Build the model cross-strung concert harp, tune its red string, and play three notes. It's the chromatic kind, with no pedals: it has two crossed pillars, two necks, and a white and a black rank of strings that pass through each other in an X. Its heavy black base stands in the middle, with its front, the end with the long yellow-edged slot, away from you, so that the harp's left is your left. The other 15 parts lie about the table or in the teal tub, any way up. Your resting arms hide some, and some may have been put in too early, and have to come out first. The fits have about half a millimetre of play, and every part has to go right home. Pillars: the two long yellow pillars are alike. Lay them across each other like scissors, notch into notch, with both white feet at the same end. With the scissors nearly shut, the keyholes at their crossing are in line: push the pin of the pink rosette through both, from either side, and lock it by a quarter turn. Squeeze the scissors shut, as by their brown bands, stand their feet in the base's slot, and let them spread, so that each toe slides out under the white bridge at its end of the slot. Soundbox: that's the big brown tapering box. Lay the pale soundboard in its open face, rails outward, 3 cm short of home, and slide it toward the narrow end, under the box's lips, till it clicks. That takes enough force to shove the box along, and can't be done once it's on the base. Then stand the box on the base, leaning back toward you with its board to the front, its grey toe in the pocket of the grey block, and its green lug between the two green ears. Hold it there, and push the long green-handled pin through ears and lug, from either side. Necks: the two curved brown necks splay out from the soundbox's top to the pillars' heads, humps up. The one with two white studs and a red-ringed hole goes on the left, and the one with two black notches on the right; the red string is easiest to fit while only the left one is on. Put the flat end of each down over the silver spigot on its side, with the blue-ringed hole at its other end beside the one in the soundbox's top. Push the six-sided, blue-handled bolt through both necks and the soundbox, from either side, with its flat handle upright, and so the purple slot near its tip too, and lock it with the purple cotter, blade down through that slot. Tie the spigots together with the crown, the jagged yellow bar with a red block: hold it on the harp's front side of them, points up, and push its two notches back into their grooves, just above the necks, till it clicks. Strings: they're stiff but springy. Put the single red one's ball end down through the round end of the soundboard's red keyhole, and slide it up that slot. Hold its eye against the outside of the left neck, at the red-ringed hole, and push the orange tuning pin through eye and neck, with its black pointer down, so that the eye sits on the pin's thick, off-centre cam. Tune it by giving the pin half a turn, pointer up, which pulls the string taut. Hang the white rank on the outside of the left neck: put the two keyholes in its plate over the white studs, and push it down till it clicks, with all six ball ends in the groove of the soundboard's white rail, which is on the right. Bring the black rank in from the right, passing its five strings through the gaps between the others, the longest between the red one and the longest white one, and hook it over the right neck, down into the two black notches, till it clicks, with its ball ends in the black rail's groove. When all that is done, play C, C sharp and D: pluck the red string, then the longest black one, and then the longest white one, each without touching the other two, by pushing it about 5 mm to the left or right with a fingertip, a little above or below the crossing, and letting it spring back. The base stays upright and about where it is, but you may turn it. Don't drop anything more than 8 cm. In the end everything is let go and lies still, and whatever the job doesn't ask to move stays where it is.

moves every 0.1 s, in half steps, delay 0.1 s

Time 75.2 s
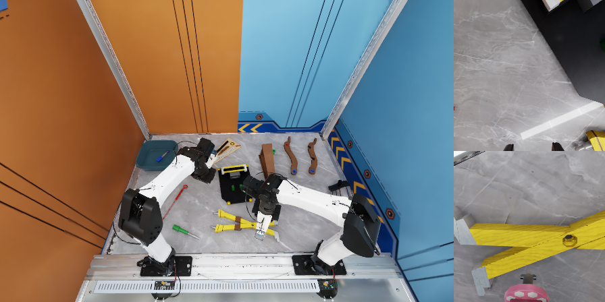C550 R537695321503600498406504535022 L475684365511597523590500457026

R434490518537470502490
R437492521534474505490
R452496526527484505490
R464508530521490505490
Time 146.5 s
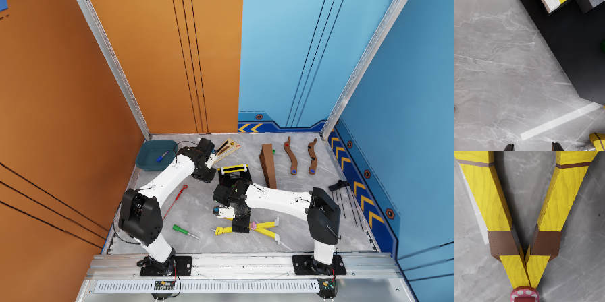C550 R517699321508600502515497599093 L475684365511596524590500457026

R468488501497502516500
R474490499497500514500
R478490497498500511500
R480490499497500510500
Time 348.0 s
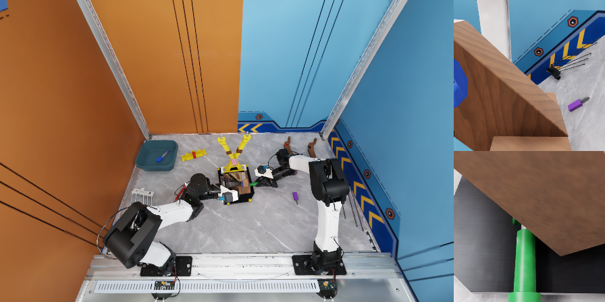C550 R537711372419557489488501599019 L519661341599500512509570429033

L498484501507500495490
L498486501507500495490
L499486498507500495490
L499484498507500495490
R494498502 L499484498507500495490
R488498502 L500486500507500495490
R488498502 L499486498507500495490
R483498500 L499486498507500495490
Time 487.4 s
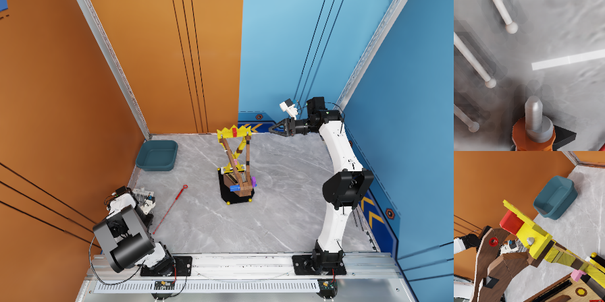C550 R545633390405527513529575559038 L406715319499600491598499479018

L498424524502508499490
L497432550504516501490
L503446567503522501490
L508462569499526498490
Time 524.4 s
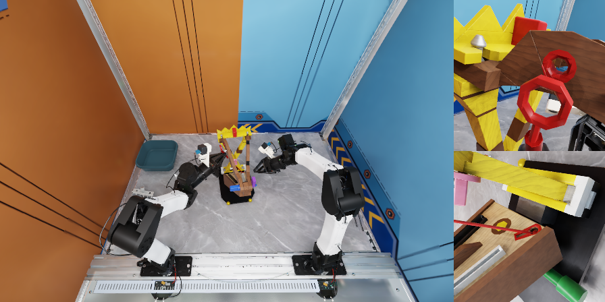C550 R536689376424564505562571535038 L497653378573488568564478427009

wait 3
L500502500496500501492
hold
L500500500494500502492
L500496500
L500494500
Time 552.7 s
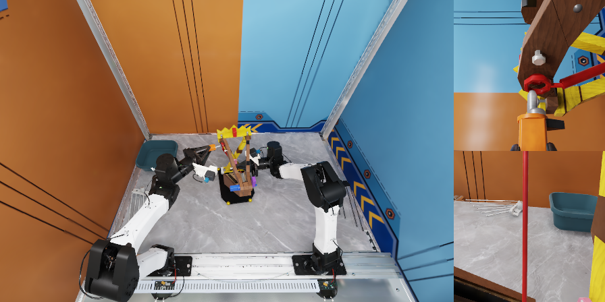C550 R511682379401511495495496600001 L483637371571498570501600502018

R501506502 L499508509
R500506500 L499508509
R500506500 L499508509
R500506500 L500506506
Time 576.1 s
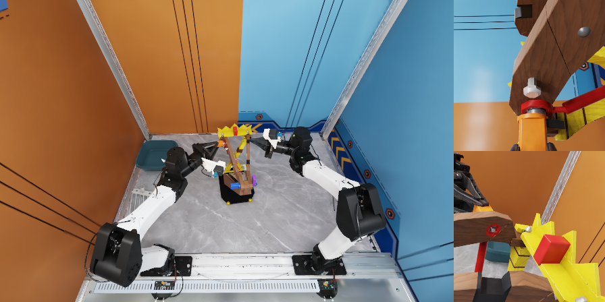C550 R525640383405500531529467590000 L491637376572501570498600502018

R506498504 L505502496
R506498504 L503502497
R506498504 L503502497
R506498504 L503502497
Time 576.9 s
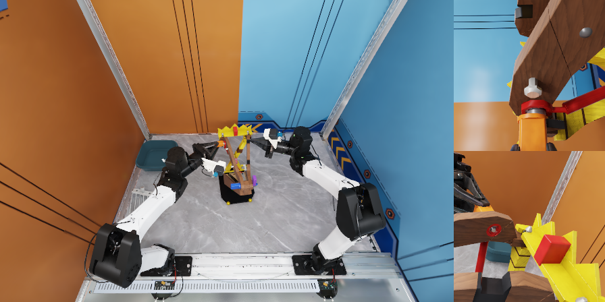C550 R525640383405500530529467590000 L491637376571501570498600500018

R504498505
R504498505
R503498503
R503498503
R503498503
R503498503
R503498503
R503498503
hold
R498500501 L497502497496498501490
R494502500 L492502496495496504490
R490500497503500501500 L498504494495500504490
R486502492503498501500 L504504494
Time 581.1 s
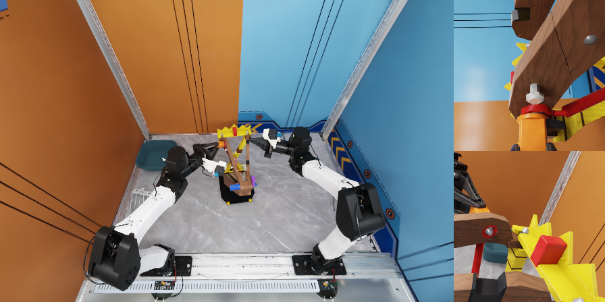C550 R524640383405500531529466589000 L491637375570504571496600498018

R503502503
R503502501
R503502501
R503502501
R503502501
R503502501
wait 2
L498500501500500500514
L498500501500500500509
L498500501500500500507
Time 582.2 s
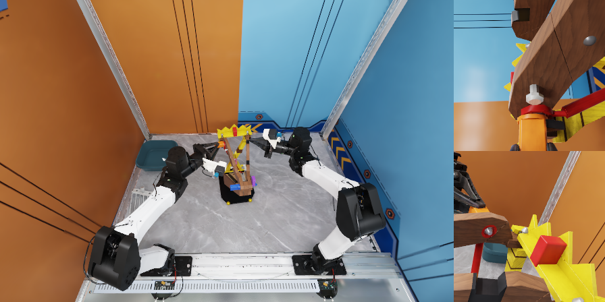C550 R525640383405500531530466589000 L492638375571505570496600497023

L488492509504496499500
L485488512506492498500
L487488511506494498500
L488490509506494498500
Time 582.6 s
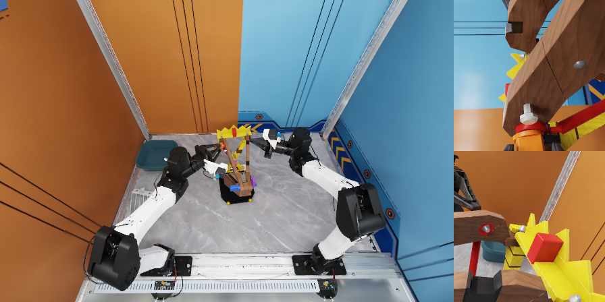C550 R525640383405500532530466589000 L493639374573506568495600496026

L490490508506494498500
L492490507504496499500
L496494506
L497496503
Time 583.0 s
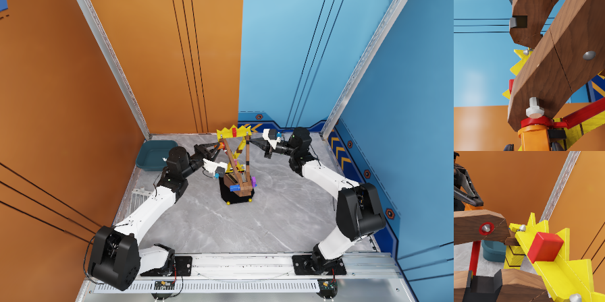C550 R525640383405500532530466589000 L493638374572505569496600497026

L499496503
hold
L502498499502504499500
L505498496500510500500
L505498496500514500500
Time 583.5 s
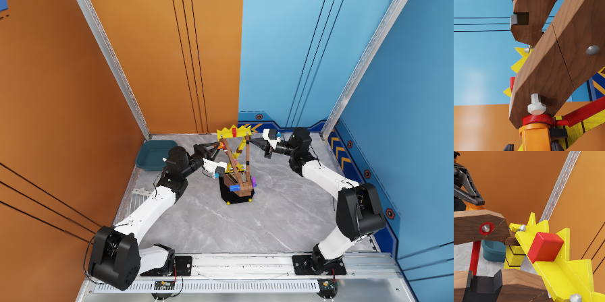C550 R525640383405500532530466589000 L492637375572505569496600498026

L506498494500518500500
L510498492500520500500
L511498490500520500500
L511498490500520500500
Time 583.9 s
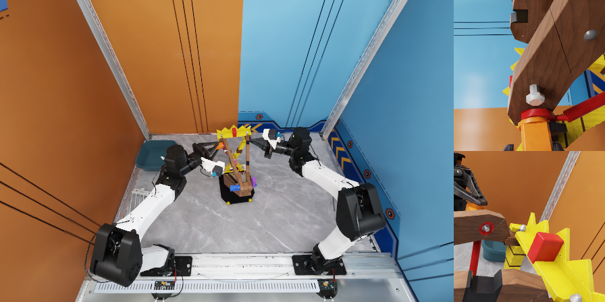C550 R525640383405500532530466589000 L491638375575505566496600497026

L510498488500520500500
L509498490501520502500
L509498490501522502500
L511498490501522502500
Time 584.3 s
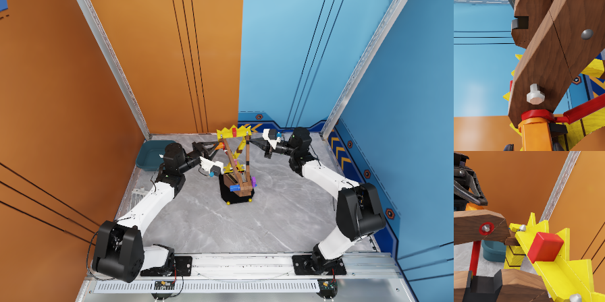C550 R525640383405500532530466589000 L491637375579504561496600498026

L510502488501522502500
L510502486501520502500
L510502486501520502500
L509500488501520502500
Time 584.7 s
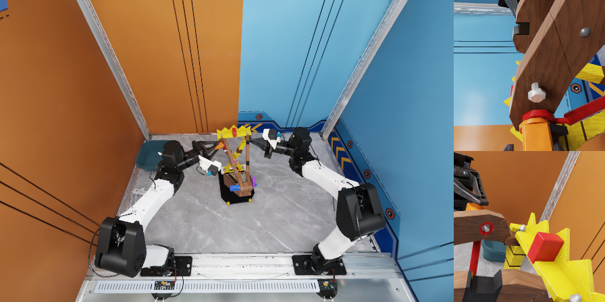C550 R525640383405500532530466589000 L492637375583504555497600497026

L509500488501520502500
L509502488501522502500
L509504488501522502500
L509504488501522502500
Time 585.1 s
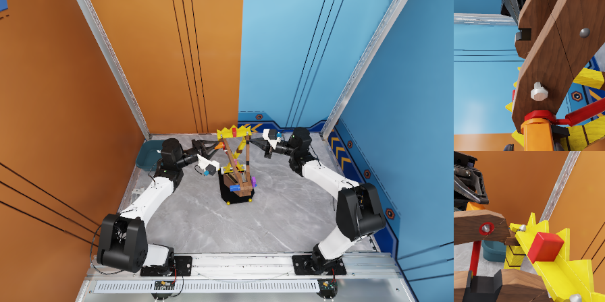C550 R525640383405500532530466589000 L492637375587504550497600498026

L509504488501520502500
L508504486501520502500
L506504487499520503500
L506504487499520503500
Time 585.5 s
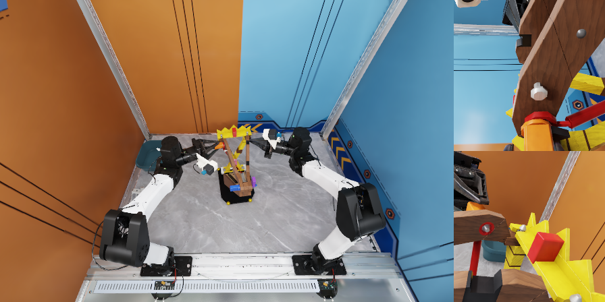C550 R525640383405500532530466589000 L492637375590503544497600498026

L507506489499520503500
L507508489497520503500
L506508487497520503500
L505508490497518503500
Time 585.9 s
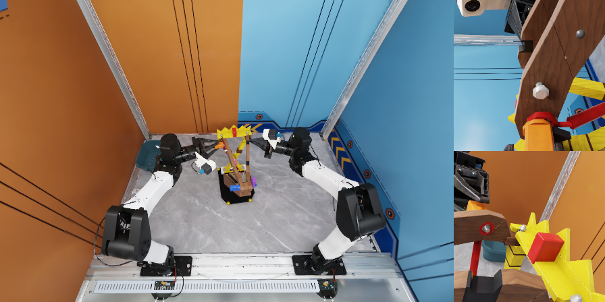C550 R525640383405500532530466589000 L492636375593503538497600500026

L504510492497518503500
L504510492497514503500
L503510490494510502500
L503510490494506502500
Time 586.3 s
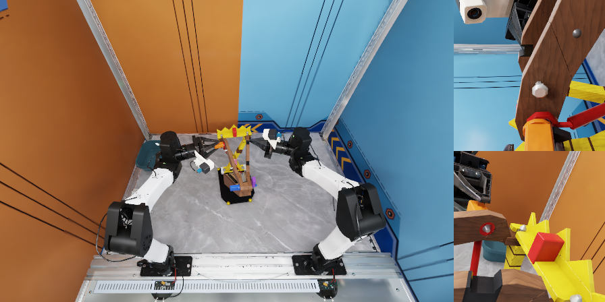C550 R525640383405500532530466589000 L492636376595503532496600501026

L503510490494506502500
L503510490494506502500
L504510492494506502500
L502508495494504502500
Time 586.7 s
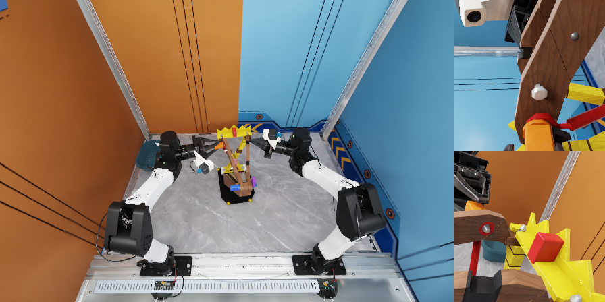C550 R525640383405500532530466589000 L492637375595504531496600500026

L501506497
L499506498
L500504500
hold
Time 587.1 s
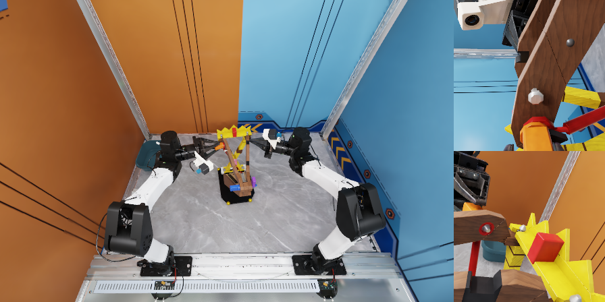C550 R525640383405500532530466589000 L492637374595505529495600499026

hold
hold
hold
L500500500500500500474
L500500500500500500474
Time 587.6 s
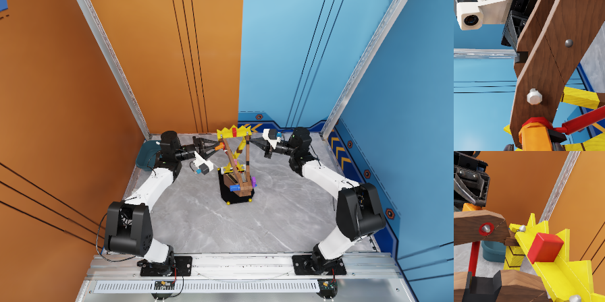C550 R525640383405500532530466589000 L492637374595505529495600498022

L500500500500500500483
L500500500500500500483
L500500500500500500483
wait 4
R502500499 L499502503503504497490
R503498497 L497504503504508494490
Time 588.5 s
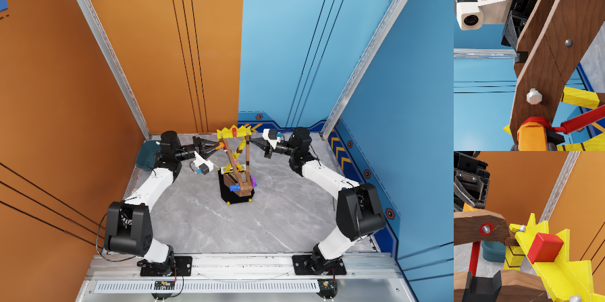C550 R525640383405500532530466589000 L492637374595505529495600498018

R497498492500496500500 L501502502480508486490
R490500489 L503502501452504479490
R486502486500494500500 L504502499429502475490
R486502486500492500500 L504504499418500473490
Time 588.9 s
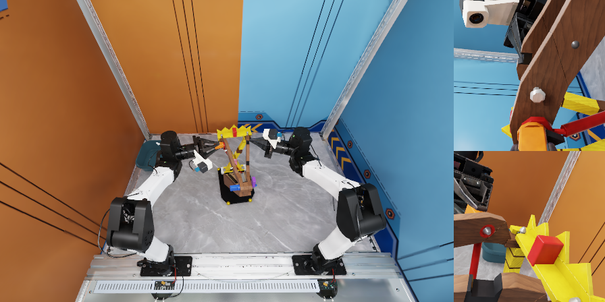C550 R525640383405500532530466589000 L492637375597502525501599488018

R486504486500492500500 L504504499413500472490
R489502487500492500500 L504504499411500471490
R489502487500494500500 L503504497411500471490
R489502487500494500500 L501504497410500469490
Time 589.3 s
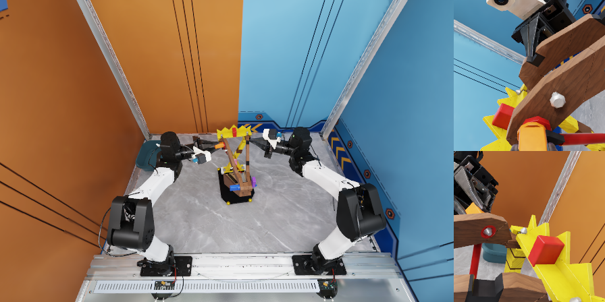C550 R524640383405500531530466589000 L492637376597500525513586450018

R489502487500494500500 L502504499410498469490
R490502489500494500500 L502504499410498469490
R490504489500494500500 L502504499411498471490
R492504490500494500500 L500504500409498472490
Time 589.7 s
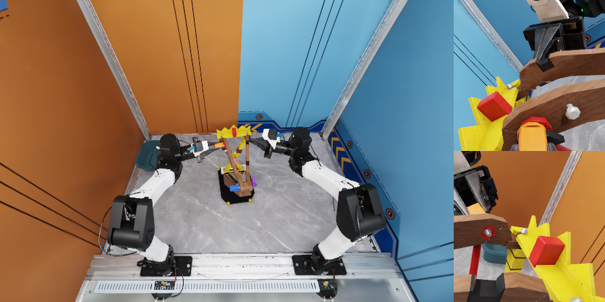C550 R524640383405500531529466589000 L492637376597498525523554419018

R492504490 L502504499409498472490
R493504492 L502504499408498470490
R493504492 L502504499410498469490
R495504491 L501504497410498469490
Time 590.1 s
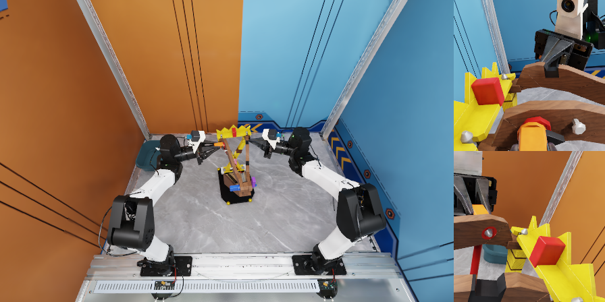C550 R524640383405500531529466589000 L491638377596497526527512404018

R495504493 L503504497411498471490
R496504495 L503504497409498472490
R497504497 L505504496409498472490
R497504497 L505504496407496472490
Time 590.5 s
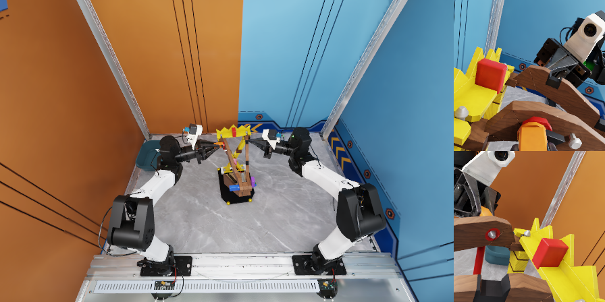C550 R524639382404499530528465589000 L491638377596496528525468409018

R497506499 L504504494406496470490
R497506499 L504504494406496470490
R500506500 L506504494406496470490
R501506502 L506502494407498472490
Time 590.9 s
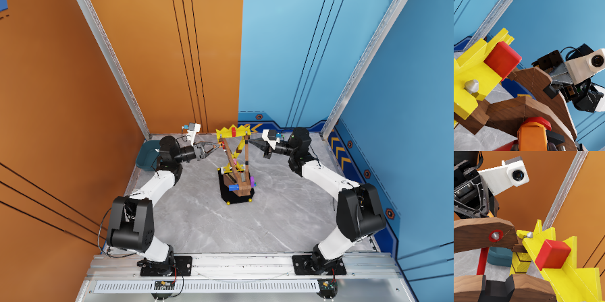C550 R523639382404499529527465590000 L491639378595496530519429432018

R501506502 L506502494407498472490
R501506502 L508502493409498472490
R501506502 L508502493407498472490
R501506504 L508502493407498472490
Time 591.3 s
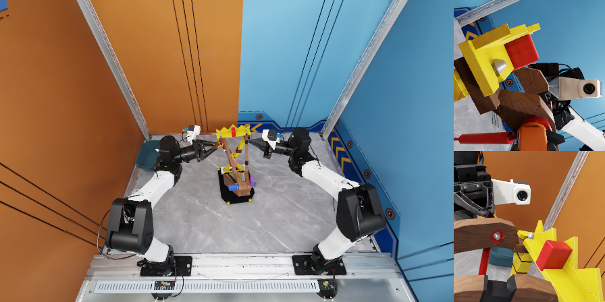C550 R523639381404499528527465590000 L491640377595497532508406468018

R501506502 L508502493431498480490
R501506502 L509502495457498486490
R508506510497506499500 L505500496476498494490
R515504518497510499500 L501500497488496496490
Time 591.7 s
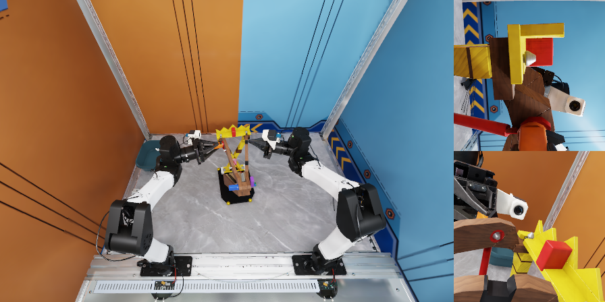C550 R523639381404499528527465590000 L491640377594498534499400498018

R519504518497510499500 L501500497493496498490
R521506518497510499500 L501500497496496499490
R521506518497510499500
R521504518497510499500
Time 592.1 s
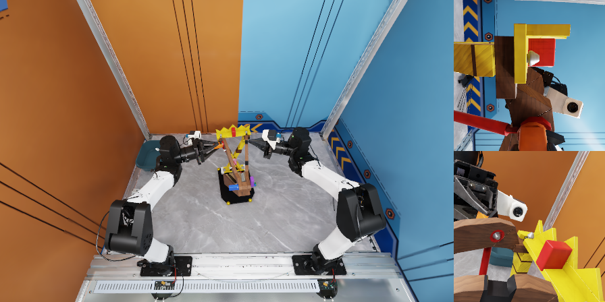C550 R523639381404499528527465590000 L491640377594498534498400501018

R519504518497510499500
R519504518497510499500
R519504518497510499500
R519504518497510499500
R517504517498508501500
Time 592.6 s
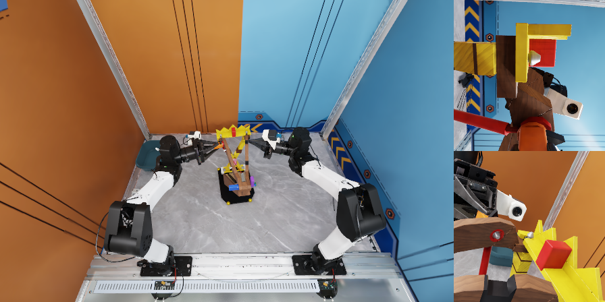C550 R523639381404499528527465590000 L491640377594499535498400503018

R513504512498508501500
R510502511498506501500
R508498510
R505494509
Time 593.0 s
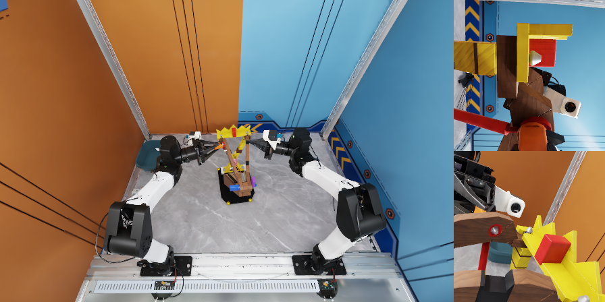C550 R524640382404500529527466590000 L491640376594499535498400503018

R505494507
R502494506
R501494504
R501494502
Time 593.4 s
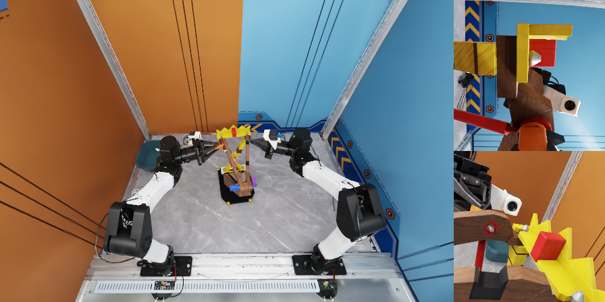C550 R525640383405500530529467590000 L491640376594499535498400503018

R501494502
R501494502
R500494500
R498494501
R498496501
R498496501
R498496501
R498496501
R498494501 L500498500500500500520
R498496501 L500498500500500500520
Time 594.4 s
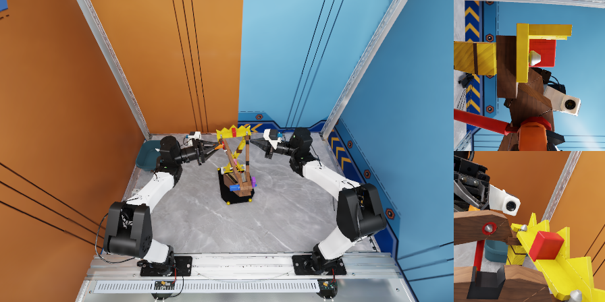C550 R525640383405500531529467590000 L491640376594499535498400503018

L500498500500500500517
hold
hold
hold
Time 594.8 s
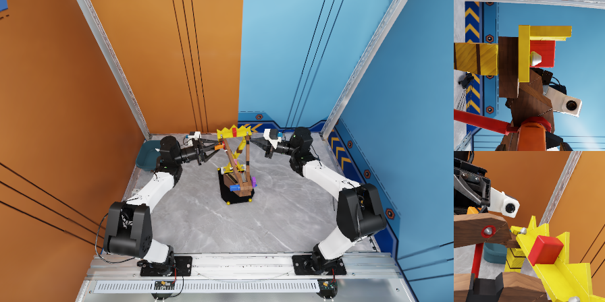C550 R525639383405499531529466589000 L491640377593499536498400503036

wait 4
R520506501497500499500 L483500487500504500515
R541510502497498497500 L464502477500506500515
R551514499488506491500 L445512471497504503509
R552516492482512485500 L435518468494504506500
